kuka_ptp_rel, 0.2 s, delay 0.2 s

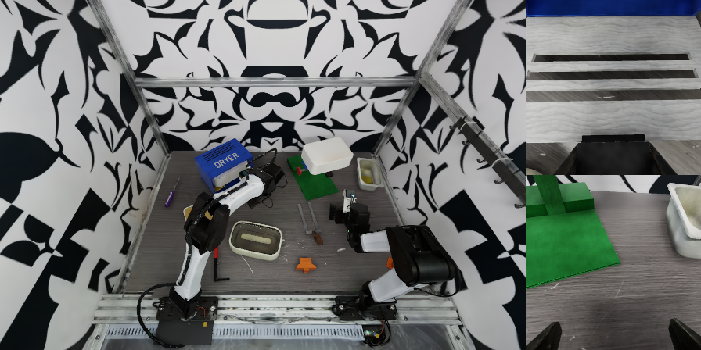R joints 3 91 21 40 7 -1, 377 -300 56, 87 -6 -49, -3 -100 8, 95. L joints -37 124 102 -59 -23 -72, 401 89 76, 34 25 -91, 60 -80 1, 50. Camera -115 53 894, 62 -1 -78, 0 -100 0

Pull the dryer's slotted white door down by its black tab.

L: PTP_REL {A1 0.07, A2 0.31, A3 -1.73, A4 1.42, A5 0.35, A6 0.88}
L: GRIP(46.7)
